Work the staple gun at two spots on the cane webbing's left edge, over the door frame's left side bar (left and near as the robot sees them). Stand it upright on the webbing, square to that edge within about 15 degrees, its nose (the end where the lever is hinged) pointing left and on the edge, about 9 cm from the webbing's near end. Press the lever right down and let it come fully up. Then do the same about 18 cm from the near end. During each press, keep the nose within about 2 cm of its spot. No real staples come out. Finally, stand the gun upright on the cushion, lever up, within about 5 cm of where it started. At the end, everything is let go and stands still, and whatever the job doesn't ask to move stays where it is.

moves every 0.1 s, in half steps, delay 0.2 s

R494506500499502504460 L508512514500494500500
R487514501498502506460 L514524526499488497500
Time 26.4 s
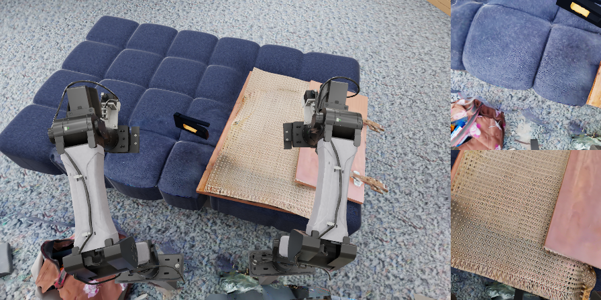C558 R557662361499587548600500502092 L429661356498587549600499504092

R470532502495506513460 L534552557500472496500
R454542502493508519461 L543572584500458494500
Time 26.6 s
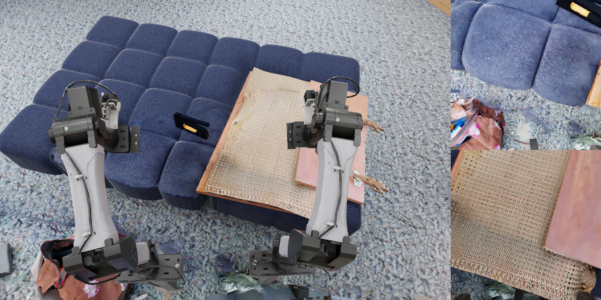C558 R557662360499588548600501502063 L430661356498587549600499505092

R444546503495510524471 L551588609500444494500
R439542503498512527490 L546592624504434495500
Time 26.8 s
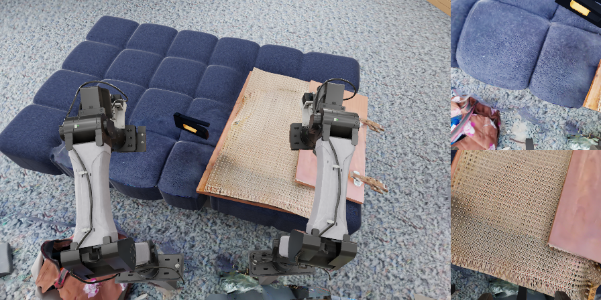C558 R555666360497589545600503501034 L434666359498589546600498508092

R435540504500514530500 L546588630508426495478
R430538506501514532500 L546586628510424495478
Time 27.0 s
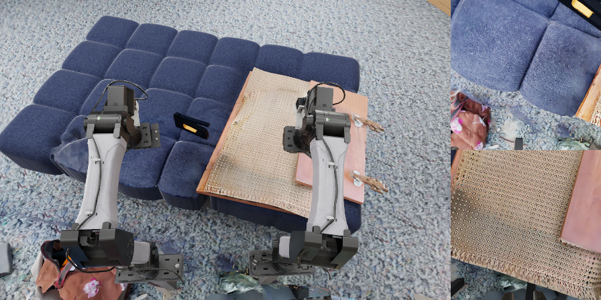C558 R551672360494591540600507499015 L439675367494590542598498518092

R429538508501516532500 L550580630511422493487
R429538508500516534500 L555568633513420494500
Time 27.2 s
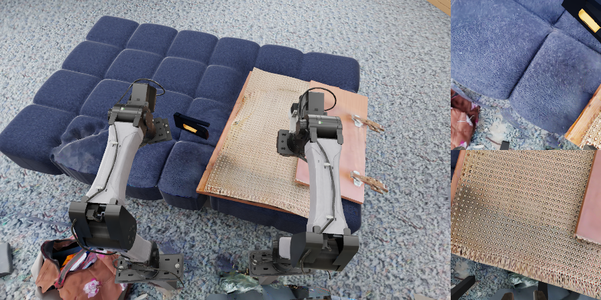C558 R547677360490592538599513496015 L444684376489591539594498533077

R430538510500516534500 L559554639515420495500
R430538510500516534500 L561554634515420495500
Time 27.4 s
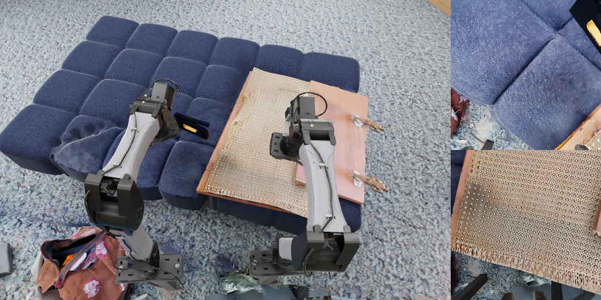C558 R542682360485592536598519492015 L449693385483592534588498548071

R434532510501514532500 L551554609508426496500
R437524509502512530500 L541556579499432497500
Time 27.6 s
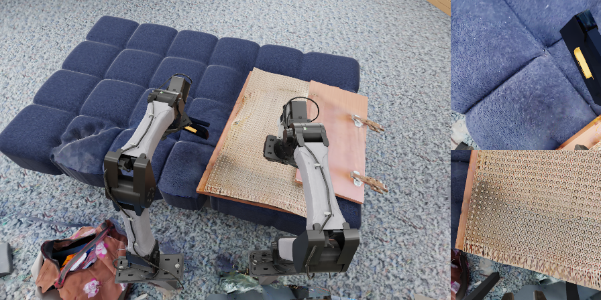C558 R537686360481592534596525488015 L455699398479591535578494563071

R453508510505510525500 L521542536493448502500
R465498508505508521500 L506528502488464504500
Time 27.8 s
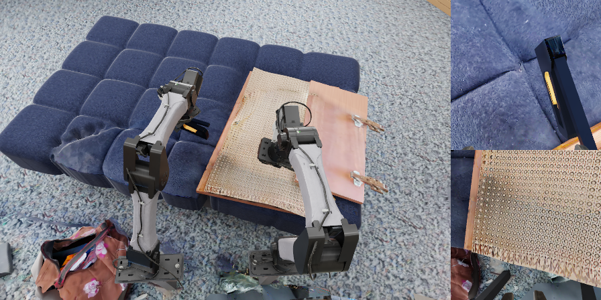C558 R533691360476592533594530484015 L461703410477591535566488574071

R476488506507504515500 L492516469485478507500
R482486504507502511500 L489506466486486508500
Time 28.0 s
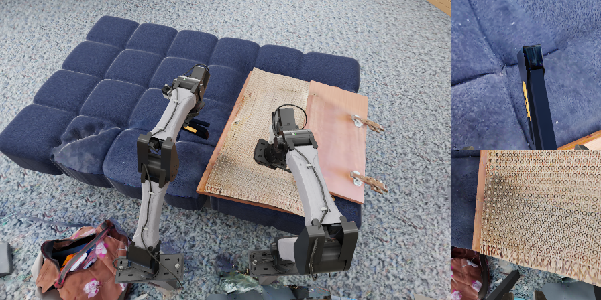C558 R530693360473591533592534482015 L464707417475591534556485581071

R484486498505500508500 L489508466486492510500
R486488497504498508500 L491506473488496510500
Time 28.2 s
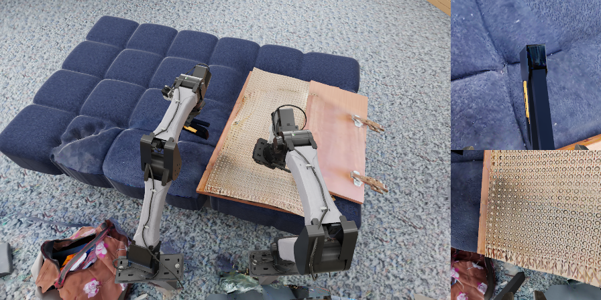C558 R529693361472590534591536480015 L465707417474591532552485584071

R487488495504498508500 L494506476490498509500
R489488496504498506500 L493508478490498509500
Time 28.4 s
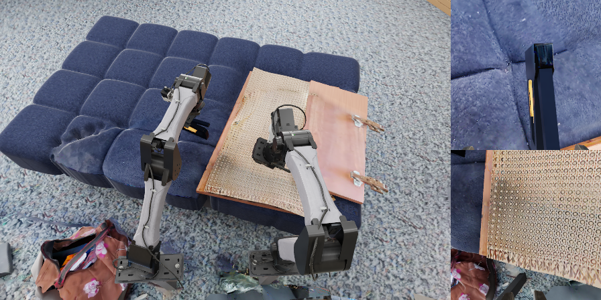C558 R529693362472590534591537480015 L464707416474592531550486585071

R491490497504498506500 L494510481490498509500
R492494497 L495510483491500507500
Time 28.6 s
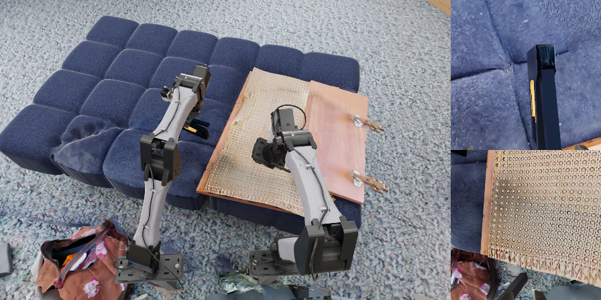C558 R528693361471589535591537480015 L464707415473591530550487586071

R496498499 L497508490494500504500
hold
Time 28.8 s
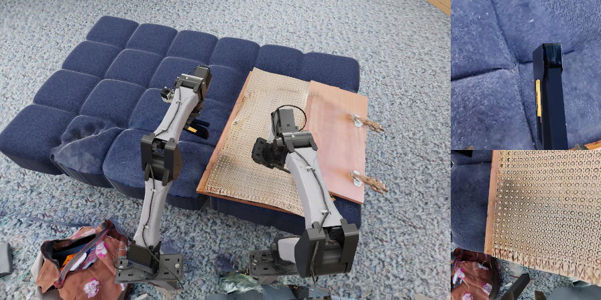C558 R528692361469588536590539481015 L464708414471591528550490586071

hold
hold
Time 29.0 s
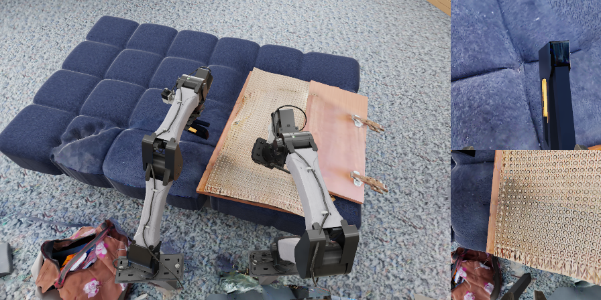C558 R527692361468588536590540481015 L463708413469592526550492586071

hold
hold
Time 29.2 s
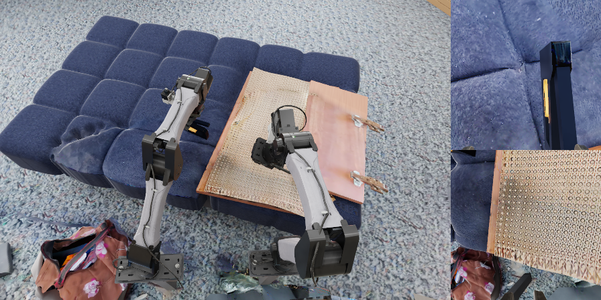C558 R527691361468588536590540482015 L463708413469592526550493586071

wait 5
L498506510503500499491
L495514519503500499491
L487534540507502498495
L478552560510502497500
